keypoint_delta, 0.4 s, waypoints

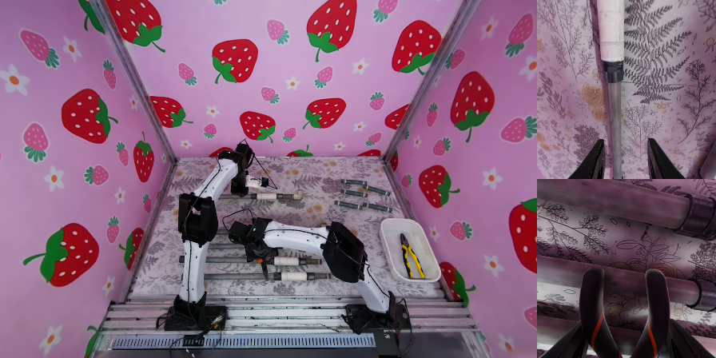R -40 858 346, 1 98 22, 98 -5 18, 69. L -130 789 592, -2 98 18, 0 18 -98, 38. Camera 894, -1 77 64, 100 2 0

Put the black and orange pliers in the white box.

R499509499537498509460503496 L500500500500499504500501495
